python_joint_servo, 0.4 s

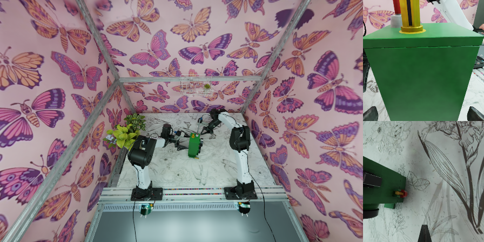R joints 12 137 121 -79 -43 -67, 412 -95 103, -21 65 -73, 93 -9 -35, 0. L joints -18 109 53 25 83 34, 303 29 156, -21 -98 -6, -98 21 -4, 92. Camera -114 77 889, 65 0 -76, -1 -100 0
right.servo_j([0.214, 2.386, 2.113, -1.386, -0.744, -1.163])
right.gripper.move(0.000)
left.servo_j([-0.320, 1.910, 0.918, 0.436, 1.452, 0.592])
left.gripper.move(0.092)

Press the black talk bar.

left.servo_j([-0.357, 1.960, 0.920, 0.568, 1.411, 0.482])
